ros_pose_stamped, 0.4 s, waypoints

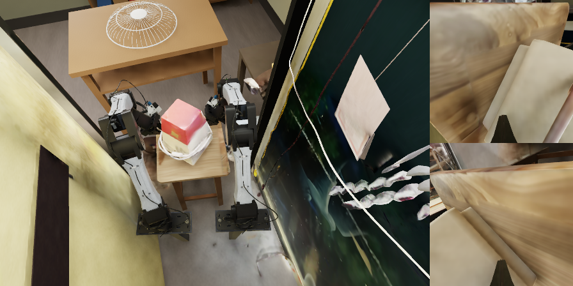R 414 -12 42, -20 63 -75, -9 -77 -63, 0. L 377 166 55, -6 -66 -75, 1 -75 66, 0. Camera -133 -47 913, 46 -1 -89, -3 -100 -1
right_pose: {position: {x: 0.4135, y: -0.0117, z: 0.0423}, orientation: {x: -0.935, y: 0.008, z: 0.110, w: 0.338}}
right_gripper: {position: 0.0000}
left_pose: {position: {x: 0.3772, y: 0.1661, z: 0.0549}, orientation: {x: 0.935, y: -0.004, z: -0.030, w: 0.352}}
left_gripper: {position: 0.0000}

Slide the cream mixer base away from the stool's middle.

right_pose: {position: {x: 0.3779, y: 0.0100, z: 0.0442}, orientation: {x: -0.913, y: 0.009, z: 0.151, w: 0.378}}
left_pose: {position: {x: 0.3487, y: 0.1425, z: 0.0560}, orientation: {x: 0.927, y: -0.012, z: -0.065, w: 0.368}}
